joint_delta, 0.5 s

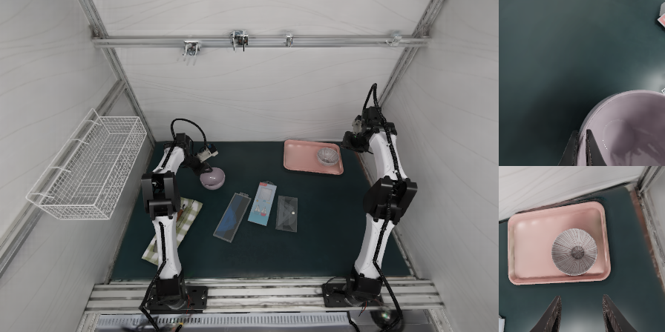R joints -9 128 134 -64 -7 7, 544 -383 201, 53 3 -85, -21 -96 -17, 39. L joints 4 137 117 -56 34 57, 522 241 69, 24 -55 -80, -86 -50 8, 7. Camera -125 60 886, 63 -1 -77, -1 -100 0

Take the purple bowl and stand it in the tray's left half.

R547402306590432354501 L472470509460514523493
